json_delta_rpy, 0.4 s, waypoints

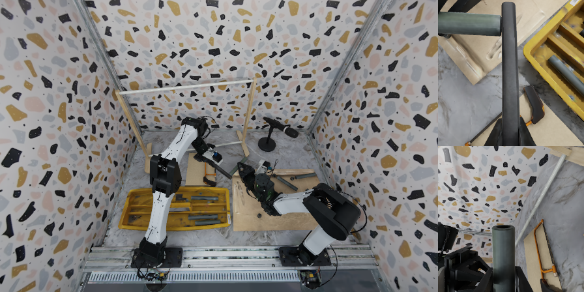R 358 -52 164, 90 42 -13, -1 -29 -96, 19. L 374 79 154, -26 -48 -84, -74 66 -15, 14. Camera -125 66 894, 64 -2 -77, -1 -100 1

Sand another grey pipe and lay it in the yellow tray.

{"right": {"rotation": {"roll": 0.3, "pitch": -0.1, "yaw": 0.3}, "grip": 0.00}, "left": {"position": {"x": 12.0, "y": -0.1, "z": 4.0}, "rotation": {"roll": -1.5, "pitch": -1.4, "yaw": 2.3}, "grip": 0.00}}
